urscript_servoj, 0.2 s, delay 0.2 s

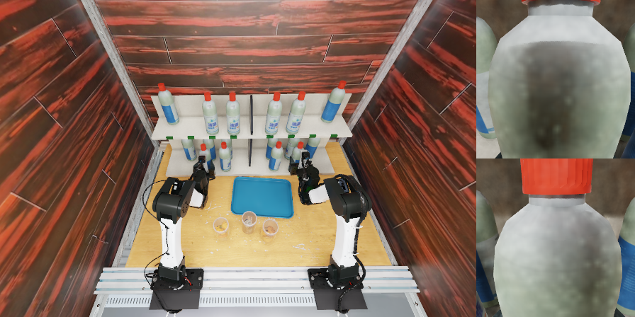R joints 8 122 50 69 5 0, 529 -239 118, 100 7 -6, 7 -100 0, 58. L joints -12 123 48 70 -12 0, 518 239 107, 100 2 -8, 2 -100 -2, 58. Camera -107 63 902, 63 1 -78, 0 -100 -1
servoj([0.1478, 2.1312, 0.8703, 1.2026, 0.0799, 0.0060]) # right
rq_move(94) # right
servoj([-0.2086, 2.1395, 0.8322, 1.2208, -0.2167, -0.0035]) # left
rq_move(95) # left

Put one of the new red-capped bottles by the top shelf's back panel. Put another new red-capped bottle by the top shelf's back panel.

servoj([0.1274, 1.7894, 0.6877, 1.0818, 0.0545, 0.0060]) # right
rq_move(128) # right
servoj([-0.2055, 1.7869, 0.6731, 1.0862, -0.2135, 0.0014]) # left
rq_move(129) # left
